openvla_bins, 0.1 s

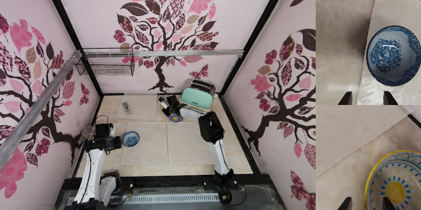R 57 36 1048, -38 4 92, 68 -66 31, 37. L -247 235 786, 11 23 97, 96 -26 -5, 38. Camera 880, 1 -65 -76

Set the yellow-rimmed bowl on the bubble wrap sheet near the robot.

128 127 128 128 128 128 101 128 128 128 128 128 128 101
